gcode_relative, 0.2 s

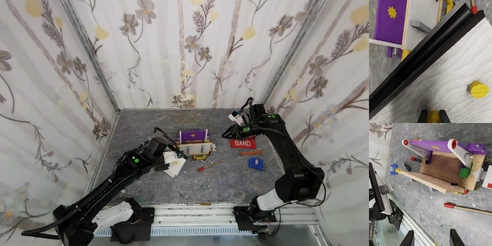R 313 -163 253, 16 73 -67, 28 -68 -67, 36. L 222 136 203, 50 -33 -80, -87 -20 -46, 14. Camera -127 63 893, 64 -2 -77, -1 -100 1

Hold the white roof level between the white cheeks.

T1 G91 G1 X-1.1 Y17.1 Z15.7 A1.8 B12.4 C-6.5 S40.6
T2 G91 G1 X14.2 Y-24.1 Z30.0 A-0.7 B-9.2 C-10.1 S0.0
